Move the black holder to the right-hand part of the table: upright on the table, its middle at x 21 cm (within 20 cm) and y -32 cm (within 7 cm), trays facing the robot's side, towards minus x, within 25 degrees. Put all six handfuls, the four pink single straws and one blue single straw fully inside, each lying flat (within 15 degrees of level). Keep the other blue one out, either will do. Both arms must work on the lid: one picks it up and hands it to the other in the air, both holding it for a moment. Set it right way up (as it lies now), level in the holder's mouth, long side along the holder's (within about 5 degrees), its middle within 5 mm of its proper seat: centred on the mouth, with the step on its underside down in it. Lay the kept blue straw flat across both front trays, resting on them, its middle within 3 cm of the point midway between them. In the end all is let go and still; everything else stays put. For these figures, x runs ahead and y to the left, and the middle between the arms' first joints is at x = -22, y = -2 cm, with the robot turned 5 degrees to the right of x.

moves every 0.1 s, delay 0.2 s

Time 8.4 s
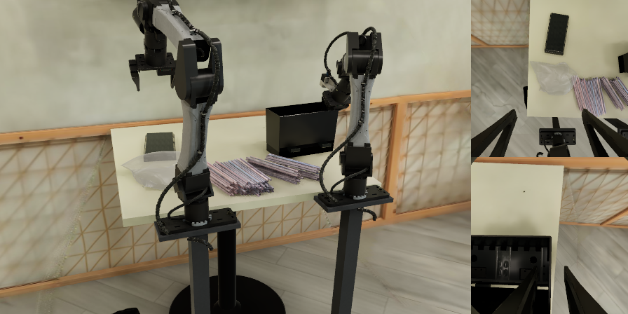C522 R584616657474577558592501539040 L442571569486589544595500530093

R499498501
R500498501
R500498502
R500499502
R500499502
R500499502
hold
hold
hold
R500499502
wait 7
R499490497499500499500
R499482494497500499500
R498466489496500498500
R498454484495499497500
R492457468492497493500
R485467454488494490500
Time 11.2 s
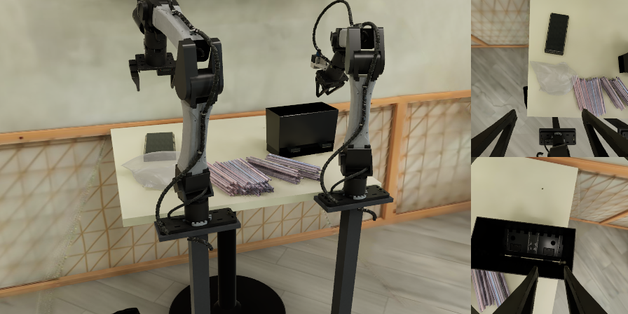C522 R572595638478586545585495552040 L442571569486589544595500531093

R472537425479490483500
R475551433480491484500
R476560441481492484500
R478566445482492485490
R478566449484491486490
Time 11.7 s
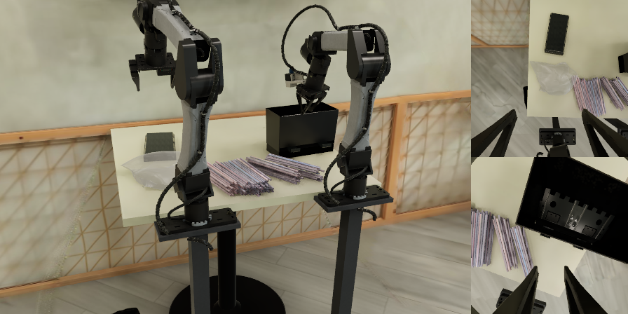C522 R555608611486597519572496570040 L442571569486589544595500531093

R483562458487493488486
R488558467489494489491
R498542479492497492490
R504528487495499494494
R507515492497501495500
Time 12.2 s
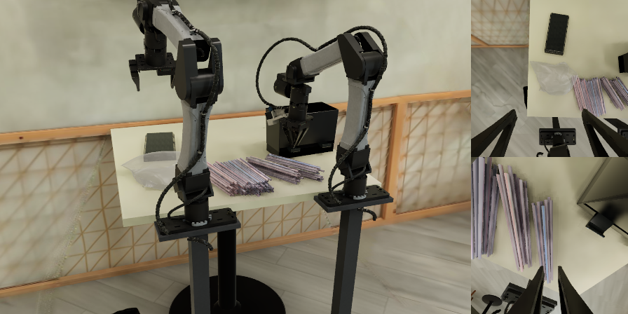C522 R546630594496600502561501580020 L442571569486589544595500531093

R508511493497501495500
R509509492496501495500
R509509490496500494500
R510509490496500494500
R510509490496500494500
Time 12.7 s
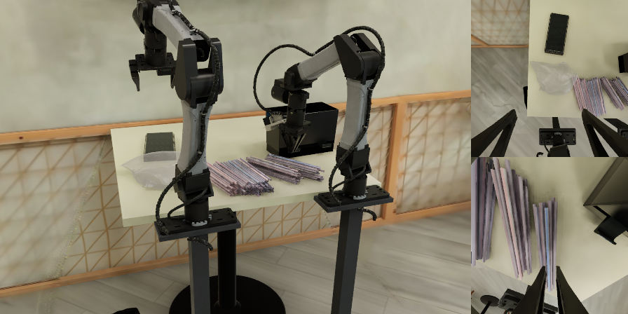C522 R545631595495600503561500579017 L442571569486589544595500531093

R509508491496500495500
R506506492496500496500
R504504494497500497500
R502502496
R502501498
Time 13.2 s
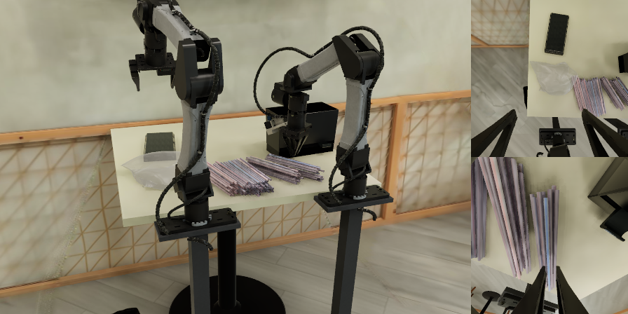C522 R547633593499600500561500579017 L442571569486589544595500531093

hold
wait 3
R499503500
R498506500
R496509500
R494511502
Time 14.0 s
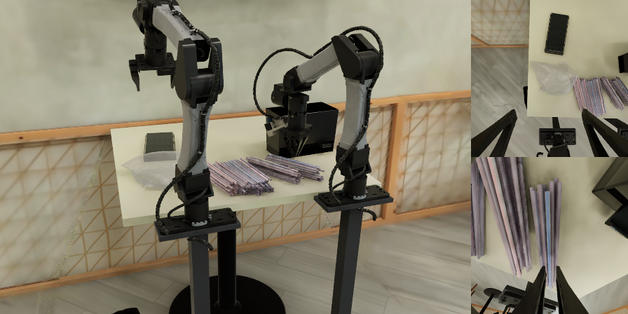C522 R548634592501600499561501579017 L442571569486589544595500531093

R493511504
R494512505502500502500
R495512505502500502500
R495512504502500502500
R495508504502500502500
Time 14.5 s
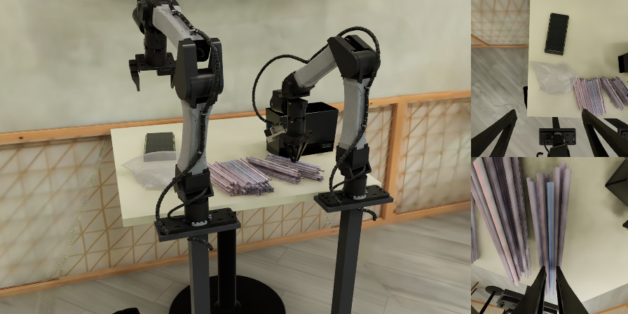C522 R547639591502600497561501579017 L442571569486589544595500531093

R496507504
R496507504
R496507504
R496507504
R496507504
R496507504502500502484
R496507504502500502484
R496507502501500502495
R496507502
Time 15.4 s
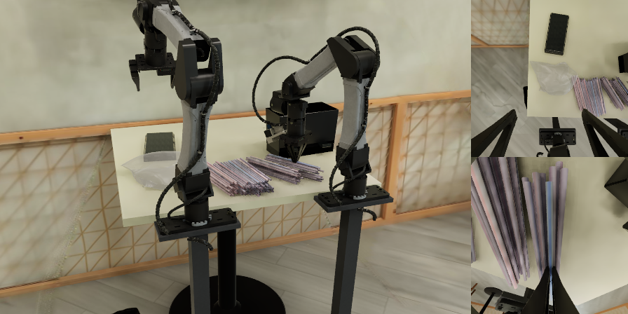C522 R548639592502600498561500579005 L442571569486589544595500531093

R496507502
R498498499500501501496
R499489496499502501496
R501477491498506502496
R503465485497510504496
R502458484501521512496
R499457486505531520496
R503467492506542525496
